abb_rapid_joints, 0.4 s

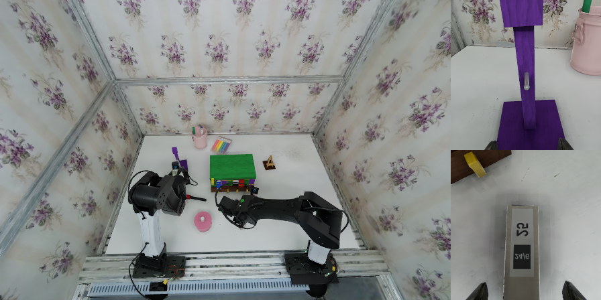R joints 62 105 62 -48 27 88, 211 -69 37, 41 -22 -88, -45 -89 1, 66. L joints -12 119 29 76 -24 -4, 435 280 63, 96 21 -21, 21 -98 -2, 49. Camera -118 48 884, 64 -2 -77, -2 -100 0
T_ROB_R: MoveAbsJ [61.8,104.9,62.2,-47.9,26.9,88.4], vmax, fine, tool0;
T_ROB_R: g_MoveTo 65.5;
T_ROB_L: MoveAbsJ [-11.9,118.7,29.1,76.1,-24.0,-4.0], vmax, fine, tool0;
T_ROB_L: g_MoveTo 48.8;

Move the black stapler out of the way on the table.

T_ROB_R: MoveAbsJ [61.8,104.9,62.0,-47.7,26.9,88.3], vmax, fine, tool0;
T_ROB_R: g_MoveTo 61.6;
T_ROB_L: g_MoveTo 49.9;
